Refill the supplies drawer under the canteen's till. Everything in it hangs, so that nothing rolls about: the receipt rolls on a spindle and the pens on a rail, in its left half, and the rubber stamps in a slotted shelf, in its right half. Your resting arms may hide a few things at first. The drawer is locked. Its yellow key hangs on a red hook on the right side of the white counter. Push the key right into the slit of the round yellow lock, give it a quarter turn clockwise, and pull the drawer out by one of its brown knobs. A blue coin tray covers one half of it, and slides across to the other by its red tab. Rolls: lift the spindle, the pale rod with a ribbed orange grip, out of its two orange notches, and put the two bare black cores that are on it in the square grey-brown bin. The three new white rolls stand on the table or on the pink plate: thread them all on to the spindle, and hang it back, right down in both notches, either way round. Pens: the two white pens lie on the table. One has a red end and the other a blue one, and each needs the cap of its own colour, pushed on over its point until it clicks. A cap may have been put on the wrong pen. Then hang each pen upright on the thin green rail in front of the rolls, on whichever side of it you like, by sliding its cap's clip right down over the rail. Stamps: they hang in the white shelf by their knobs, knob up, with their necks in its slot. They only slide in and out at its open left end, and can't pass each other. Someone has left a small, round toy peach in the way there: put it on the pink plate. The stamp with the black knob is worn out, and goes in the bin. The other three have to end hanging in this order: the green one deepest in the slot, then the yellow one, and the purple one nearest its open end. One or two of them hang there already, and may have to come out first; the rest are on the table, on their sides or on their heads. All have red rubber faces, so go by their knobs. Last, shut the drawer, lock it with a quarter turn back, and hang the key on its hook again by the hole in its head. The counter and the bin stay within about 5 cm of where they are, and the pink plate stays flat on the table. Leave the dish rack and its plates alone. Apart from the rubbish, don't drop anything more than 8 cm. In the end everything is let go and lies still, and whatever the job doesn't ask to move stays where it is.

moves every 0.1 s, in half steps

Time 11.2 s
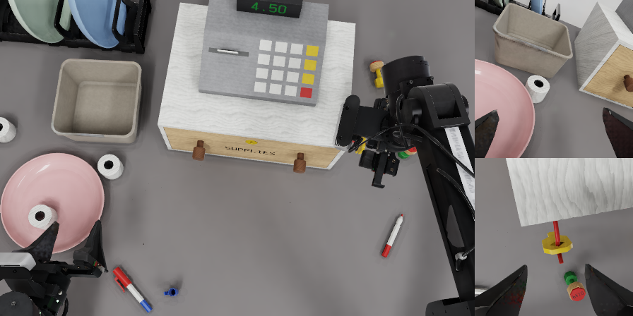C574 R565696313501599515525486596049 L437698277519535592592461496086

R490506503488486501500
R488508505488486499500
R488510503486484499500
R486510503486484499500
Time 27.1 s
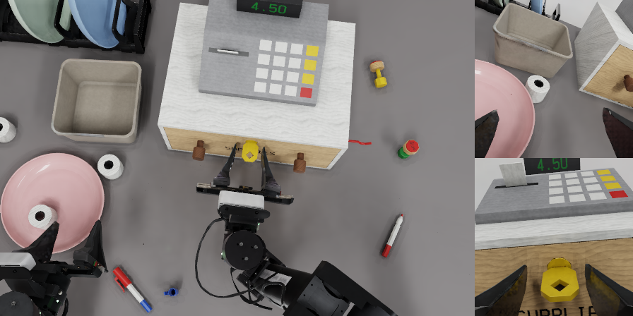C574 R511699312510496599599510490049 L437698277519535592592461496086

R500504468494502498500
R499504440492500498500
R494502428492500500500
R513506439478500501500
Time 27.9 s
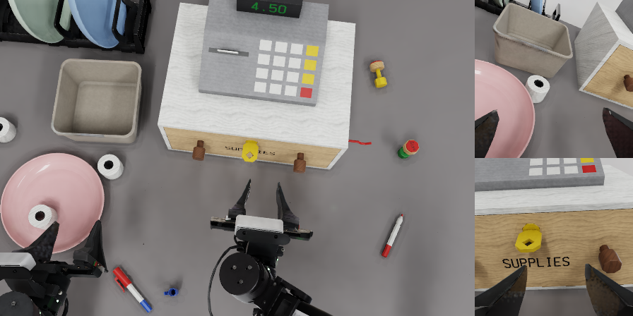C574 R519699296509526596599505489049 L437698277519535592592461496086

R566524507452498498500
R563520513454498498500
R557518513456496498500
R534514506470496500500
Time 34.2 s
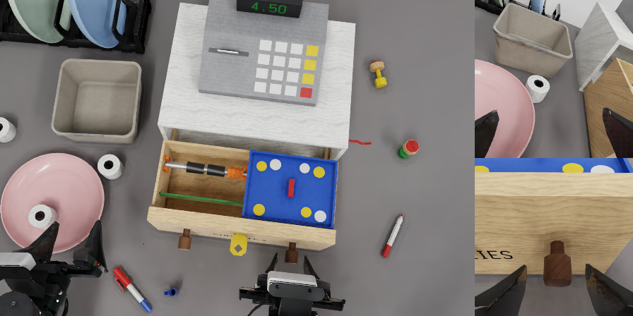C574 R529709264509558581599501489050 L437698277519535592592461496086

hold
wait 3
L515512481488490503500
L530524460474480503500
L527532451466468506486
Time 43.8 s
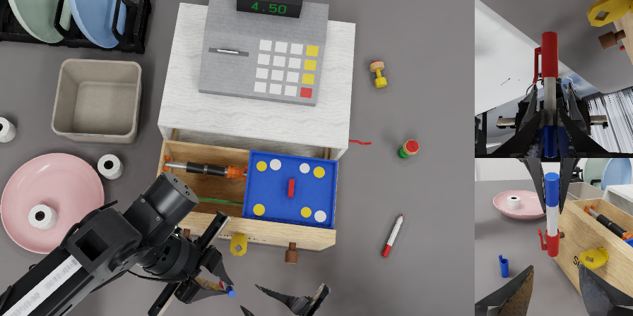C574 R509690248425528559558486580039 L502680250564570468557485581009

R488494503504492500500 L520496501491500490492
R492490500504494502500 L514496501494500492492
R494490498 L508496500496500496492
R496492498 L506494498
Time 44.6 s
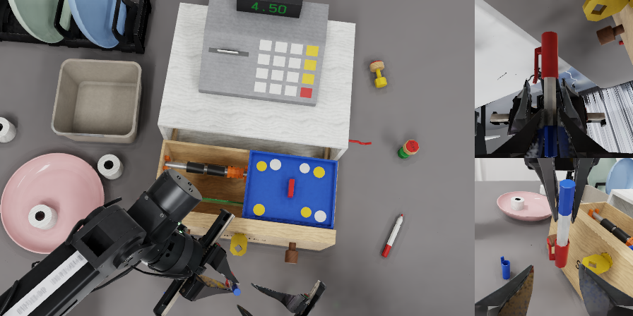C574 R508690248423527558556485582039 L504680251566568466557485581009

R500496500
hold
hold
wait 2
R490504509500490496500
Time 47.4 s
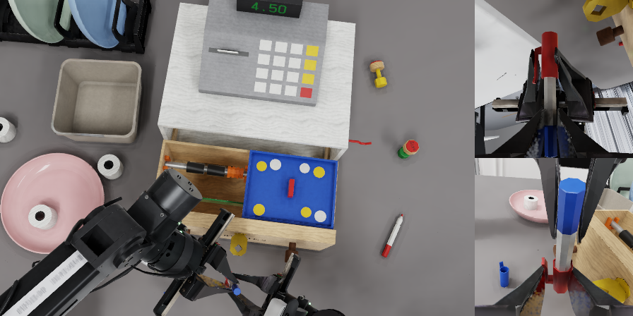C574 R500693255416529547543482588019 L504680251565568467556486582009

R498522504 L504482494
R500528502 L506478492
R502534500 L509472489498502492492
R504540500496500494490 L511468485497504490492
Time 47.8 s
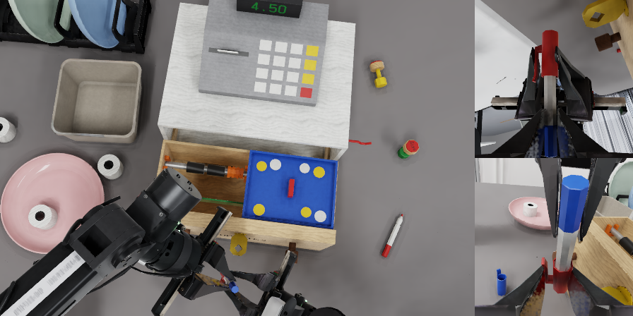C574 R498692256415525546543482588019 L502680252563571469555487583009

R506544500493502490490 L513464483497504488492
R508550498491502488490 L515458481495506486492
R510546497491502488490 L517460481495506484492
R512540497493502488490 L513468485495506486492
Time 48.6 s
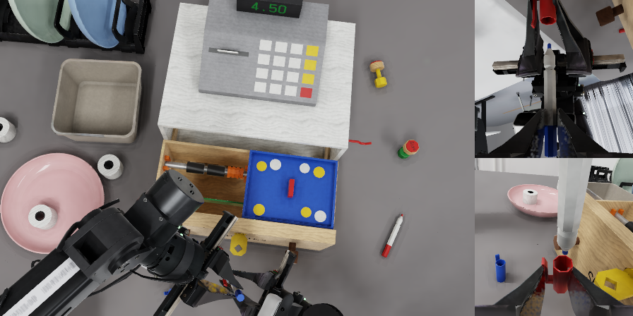C574 R499698256417530546543482589019 L505674249566566466557485581009

R504506500
R502504498
hold
hold
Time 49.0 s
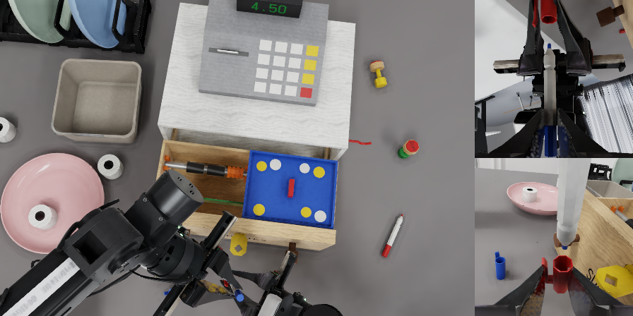C574 R499699256417530547543482588019 L505674249566567466557485581009

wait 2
R528494493498496500490 L486512501496494496492
R557490485 L472522499494490494492
R569488478498492498490 L466524498492486492492
R569494478494484492490 L468520498491488488492
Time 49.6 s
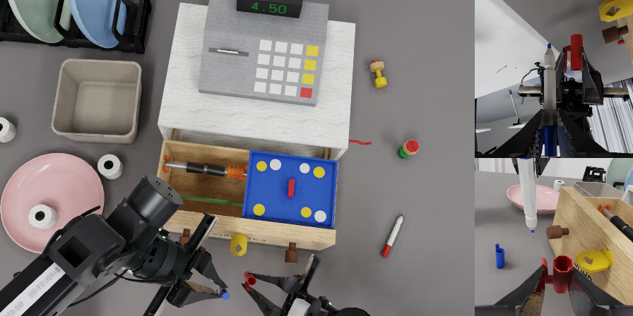C574 R510696254416529545542483589019 L499679249570564468550488586009

R571494478489476489490 L468520500491488488492
R569494478487472487490 L468520500491488488492
R569500480487468489490 L466520498491488488492
R569508482487466489490 L466520496491488488492
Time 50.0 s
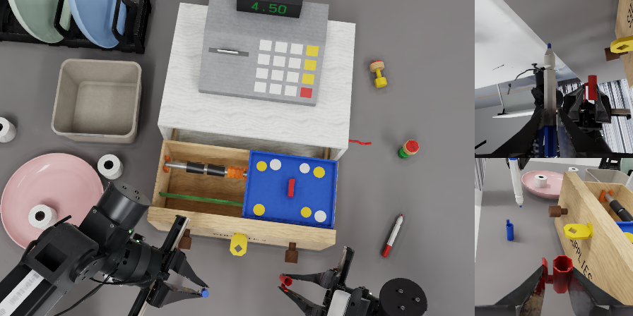C574 R525695254414539532529487595019 L492684249575559471541492591009

R565510483489466491490 L468520496491490488492
R555526481490466493490 L468520498493490488492
R547544484492466494490 L466520498493488486492
R541550486492468496490 L468520496493490488492
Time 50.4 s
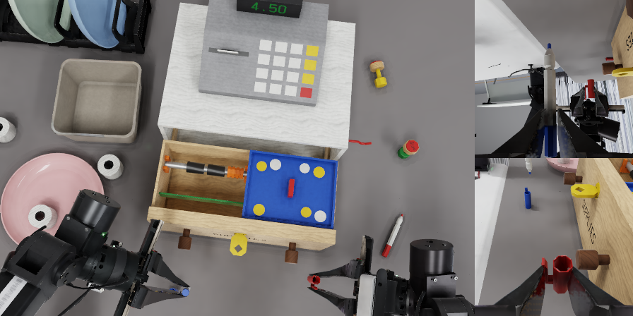C574 R537702254413547513513495599019 L484689249581553475532496595009

R531552488496468498490 L472522495493492488492
R521556489496470498490 L474526495495492490492
R518556491496474498490 L478524495495494490492
R512538493496482498490 L488514499500496492492
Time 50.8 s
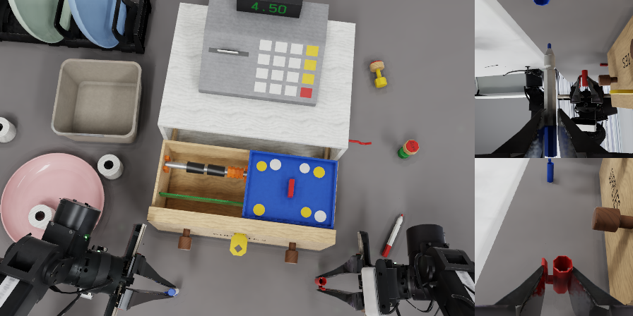C574 R541713253413550497495498600019 L479695248584550478526499597009

R506530494498490500490 L494512498500498492492
R502530494 L494514498500500494492
R502532496496498502490 L494514498500500494492
R500526496 L496510496
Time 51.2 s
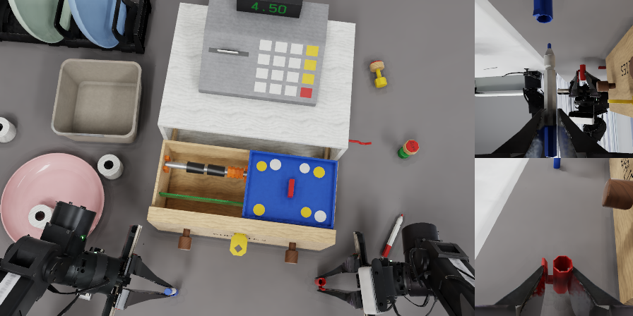C574 R542719253414550494491498600019 L478698249585548479525499597009

R500520496496498502490 L498508496500500494492
R500516494 L500506498
R498512494 L500504498
R498512494 L500504498500500496492
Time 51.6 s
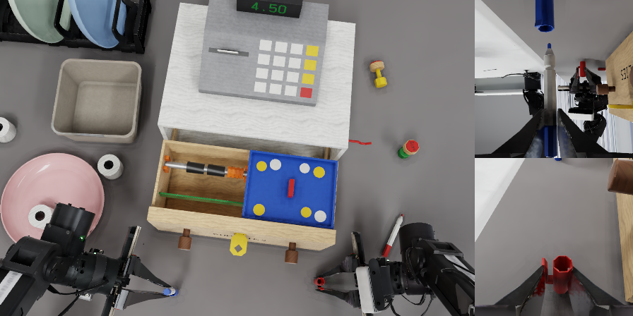C574 R542723253414551493490497599019 L477700249586547479524499597009

R500512494494500502490 L498504498
R500512494492500502490 L498504498500498496492
R498506494494500502520
R500504494496500498520 L502496496
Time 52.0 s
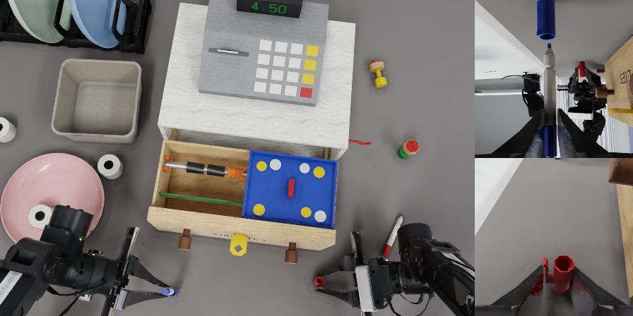C574 R542725253414550493491498600029 L476701249586547480523499597009

R502504496496500498516 L504494498
R500498492494500502500 L502494498
R498496492494500502500 L502498498
R498496492492502502500
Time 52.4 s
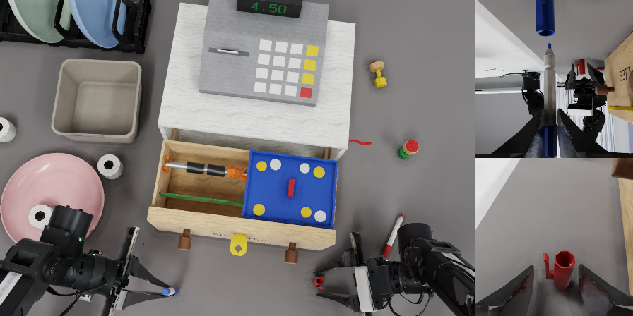C574 R542725253414551492490498599038 L477701248586546480523499597009

R498496496494502502500
R498496496
hold
hold
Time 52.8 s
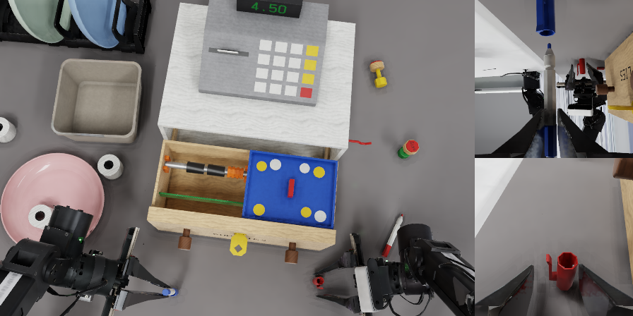C574 R542725252414551492490500600038 L477701248587546480523499597009

hold
hold
hold
hold
R510494501 L498508500498500502492
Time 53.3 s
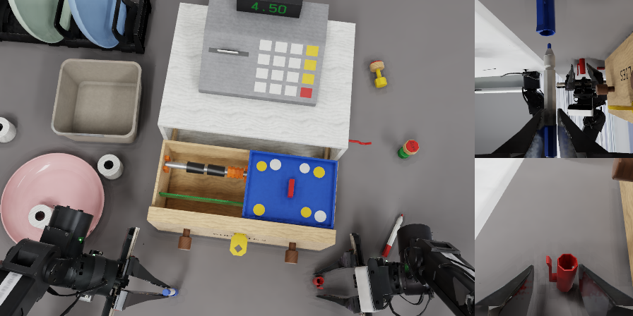C574 R542725252414550492491500600038 L477701248587546480523499597009

R518486503 L496518498
R522482503502498500507 L496526500
R524482499502496498507 L498528502
R524486497500496498508 L498528504
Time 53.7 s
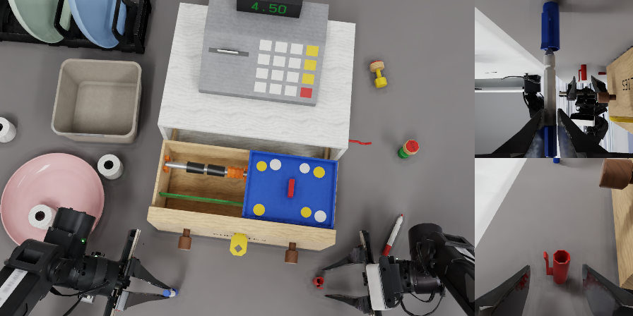C574 R546721253413549493492500600045 L476705248586546479523501597009

R520488497 L498528502
R516492497 L498524502
R514494497 L498520504
R512496497 L498520504
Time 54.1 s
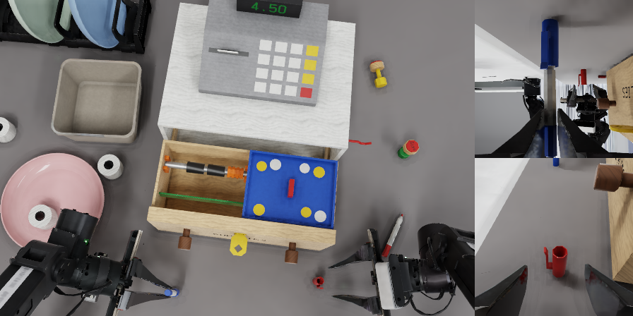C574 R548719254413549492491500600049 L477709248587545479523501597009

R512494495 L498522502
R512494495 L498522502
R512496497 L496522502502500506492
R508500498 L496516500502500506492
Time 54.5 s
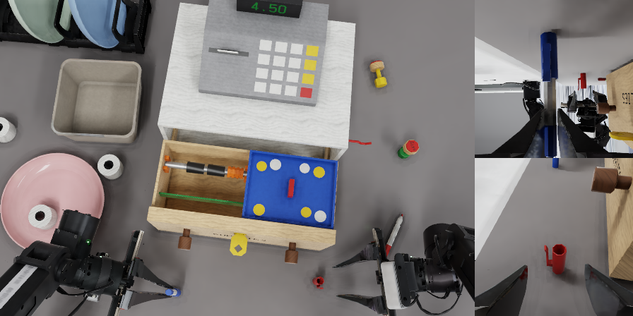C574 R550717254413549493491500600049 L477711248587545479523500597009

R504502496 L496510500
R504504496 L496510500
R502504496 L496510500500500506492
R502504496 L496510500500500506492
R502504496 L496510500500500506492
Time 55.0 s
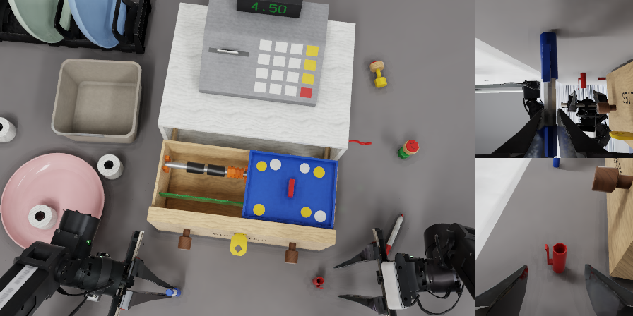C574 R550717254413549492491500600049 L477711248587545479523500597009

R502502498 L496510500
L496510500
L496510500
L496510500
L496508500
L496508500
L496508500
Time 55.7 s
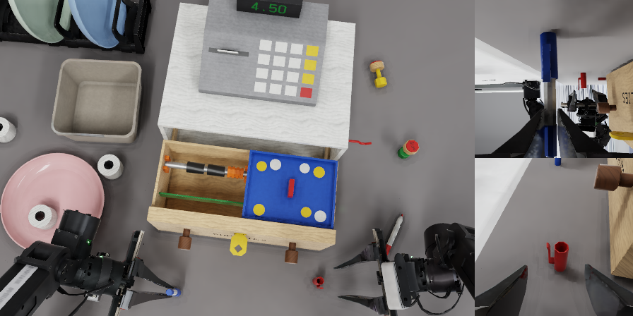C574 R551717253414550491490500600049 L477711248587545479523500597009

R496484500 L494478500509506510492
R492468500 L494446498515512513492
R490456501 L498444494523518511492
R486452501 L507452488522524503492
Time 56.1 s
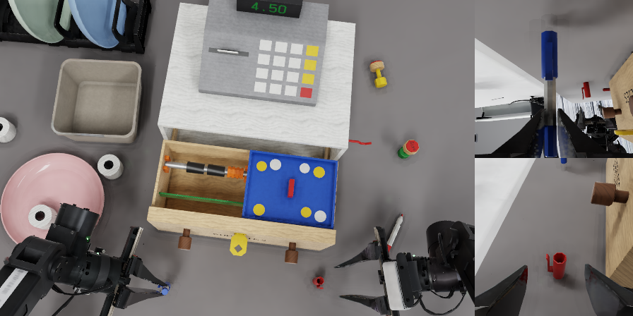C574 R550712254414550491489499599049 L474707249577560480532492595009

R484452501500498500500 L507466490524528503492
R482452501 L510466493526528501492
R480454501500496502500 L512466491528530501492
R480454501502494502500 L512468491528530501492
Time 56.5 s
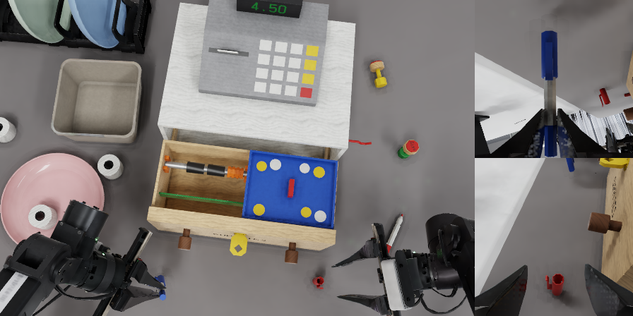C574 R547704254415551488486498599049 L473706249565573479549480585009

R480454503502494502500 L512468491528528503492
R478452503502494502500 L512468491526528503492
R474456503504492502500 L514468491526530503492
R470458504504490502500 L514470491526530503492
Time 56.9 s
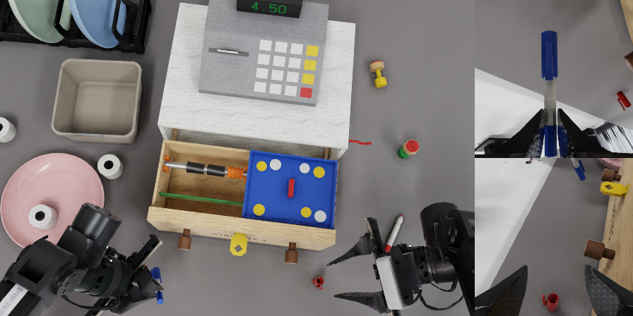C574 R543697254416552484479496598049 L472704249552584484566472570009

R468460504504490502500 L514472491526530503492
R468460504504490502500 L514472491526530503492
R466462504504490502495 L513472489526530503492
R464466504504490502495 L515472489524530503492
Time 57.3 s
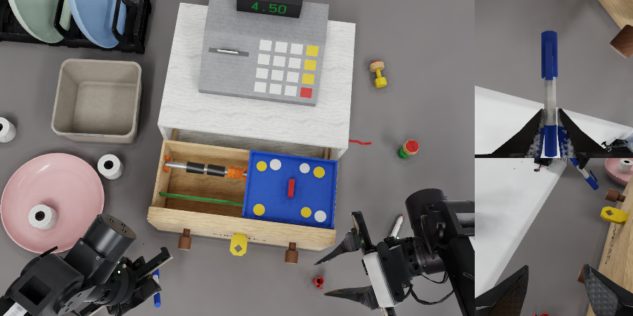C574 R537690254418554478470494595046 L471702249540591494580468551009

R462468506504492502495 L515474489524530505492
R460470506504492502500 L515476489524532505492
R458470508506490504500 L513476487524532505492
R456472510506490504500 L513476487524532505492
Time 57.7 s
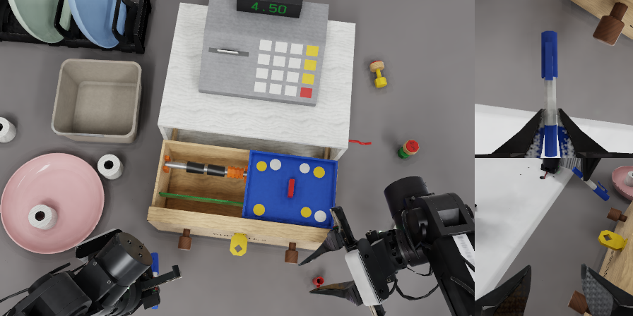C574 R530686255421555473463491592042 L470700249529596506591471529009

R454478510506490502500 L513476487524530507492
R454484510506490502500 L513478487524530507492
R455488512506490502495 L513480487522530507492
R455492512506490502495 L513482485522530507492
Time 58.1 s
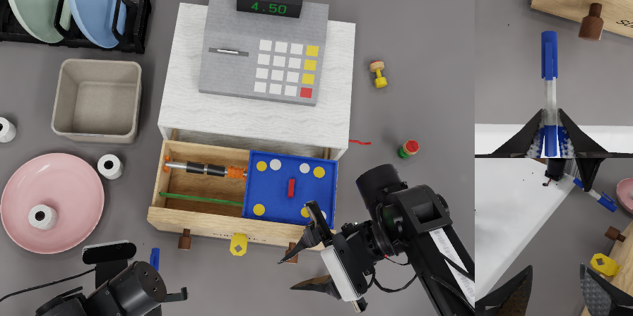C574 R522683256423556468455489589039 L470698249520596521597478508009

R453494512506490502500 L513482485522532509492
R453494512506490500500 L511482485522532509492
R453496512508490500500 L509484486520530509492
R453500512508490500500 L509486486520530509492
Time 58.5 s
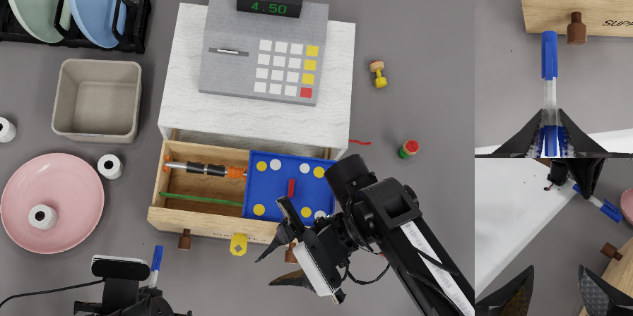C574 R513683257426557464448487584038 L470695250514592538599490487009

R453502512508490500500 L507488486521530511492
R453500512506488500500 L507488484521530511492
R453500512506488502500 L507490484521530513492
R454504510506488502500 L505494484521530513492
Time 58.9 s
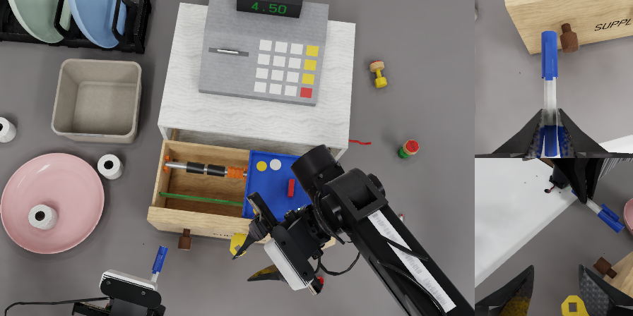C574 R505683258430559459441485579038 L470693250512584554595506470009

R454506510508490500500 L503496484521530513492
R452504510508490500500 L503496484519528513492
R451502513508488502500 L505502484519528515492
R451502513506488502500 L503506484519528515492
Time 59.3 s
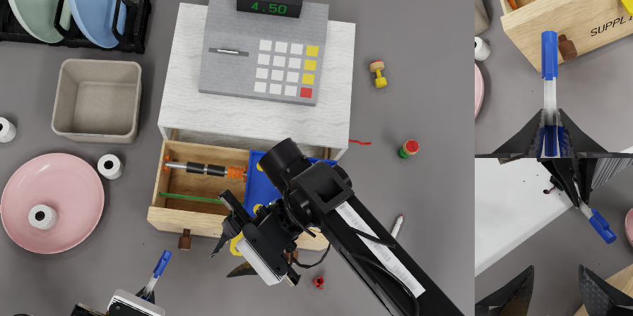C574 R497684259434561456435483574038 L469692249512573568587525457009

R456502510506488502500 L505510484517526513492
R462502506506490500500 L507510486513522509492
R470500506506492500500 L507510488508518508492
R480500505 L507508488498512502492
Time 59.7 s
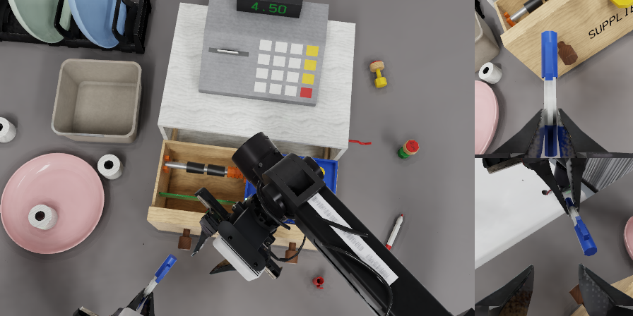C574 R491685260437563454430482569038 L469692249515563576578540452009

R484500505 L507508486496510502492
R482500505502496502500 L507510486496512502492
R478500505502494502500 L505512486498512504492
R478500505502496502500 L507512486498512504492
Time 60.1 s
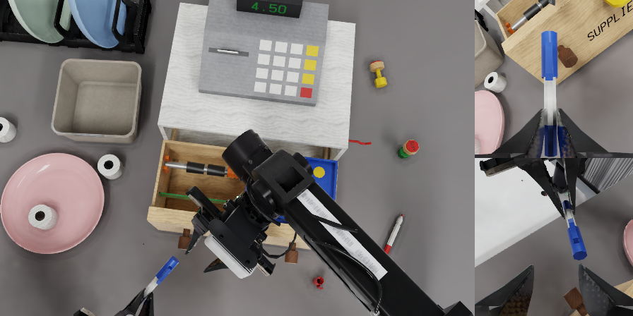C574 R488685260439563452429481567038 L469692249517558580574546451009

R480500505504496502500 L507512486498512504492
R482500505 L505514486496510502492
R488500503 L505512488490506501492
R492500502 L505510488488504499492
